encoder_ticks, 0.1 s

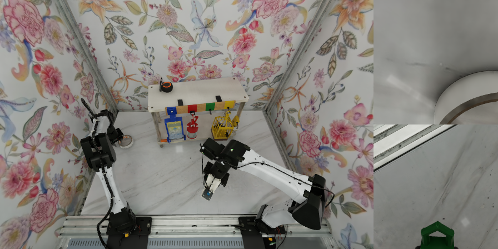R joints 51 84 78 -75 -17 -99, 133 -56 180, -15 29 -95, 49 85 18, 22. L joints 20 137 118 -69 0 -20, 440 471 34, 3 1 -100, 65 -76 1, 36. Camera -110 31 878, 64 1 -77, 0 -100 -1
2630,3005,2934,1192,1855,921,22,2279,3611,3391,1261,2051,1819,36

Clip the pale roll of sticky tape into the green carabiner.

2630,3005,2934,1192,1855,921,0,2278,3629,3389,1262,2055,1819,37
